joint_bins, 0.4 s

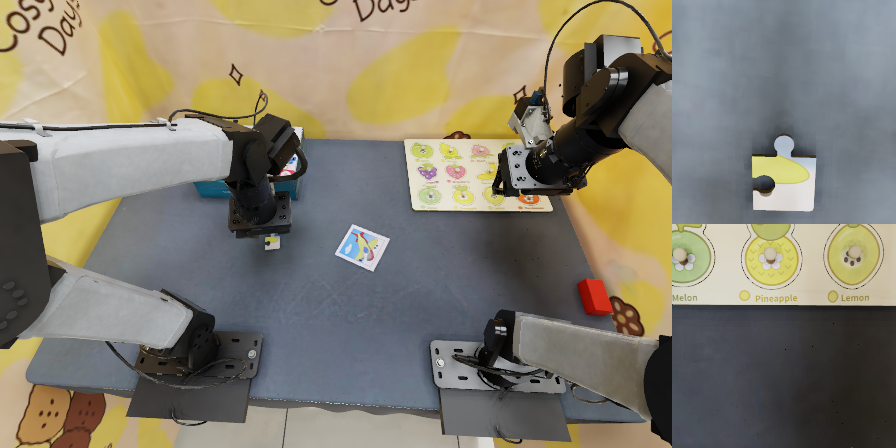R joints -9 68 59 -61 -4 -11, 252 -267 158, 33 2 -94, 6 -100 0, 46. L joints -25 80 46 -51 -5 -35, 214 153 54, 11 4 -99, 16 -99 -2, 45. Camera -88 3 558, 54 4 -84, 5 -100 -1

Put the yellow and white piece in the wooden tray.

128 128 128 128 128 128 128 127 127 127 129 127 127 127
